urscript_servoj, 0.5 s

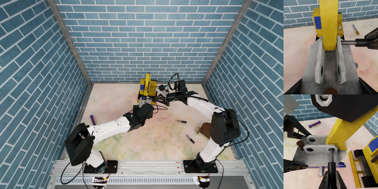R joints 18 99 74 -20 -52 -38, 374 -43 219, 16 89 -43, 98 -18 -1, 13. L joints -53 86 58 -13 -35 -27, 323 40 192, 83 -15 -53, -17 -99 0, 82. Camera -130 62 874, 64 -1 -77, 0 -100 1
servoj([0.3204, 1.7308, 1.2992, -0.3433, -0.9144, -0.6644]) # right
rq_move(218) # right
servoj([-0.9200, 1.5066, 1.0186, -0.2260, -0.6154, -0.4628]) # left
rq_move(28) # left

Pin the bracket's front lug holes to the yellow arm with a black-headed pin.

servoj([0.3334, 1.7506, 1.3188, -0.3304, -0.9161, -0.6510]) # right
rq_move(255) # right
rq_move(60) # left
